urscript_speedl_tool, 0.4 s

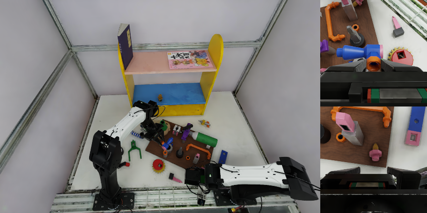R 205 816 221, 9 92 37, 95 3 -30, 55. L -4 716 360, 49 82 -31, -63 8 -77, 22. Camera 877, -1 76 65, 100 2 0

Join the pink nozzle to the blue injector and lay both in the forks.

speedl(in_tool([0.000, 0.000, -0.001, 0.00, 0.00, 0.00]), a=5) # right
rq_move(101) # right
speedl(in_tool([-0.002, 0.002, 0.000, -0.01, 0.00, 0.00]), a=5) # left
rq_move(226) # left
